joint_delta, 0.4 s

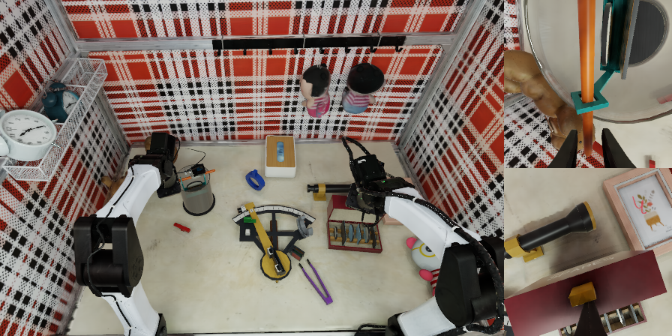R joints 12 88 63 -40 17 32, 365 -280 139, 46 -20 -87, -42 -91 -1, 0. L joints -2 102 83 -44 -11 70, 438 317 155, 45 17 -88, -83 -29 -48, 21. Camera -124 52 898, 64 0 -77, -1 -100 -1

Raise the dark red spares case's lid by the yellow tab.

R459633665377429461500 L489464521443495488501
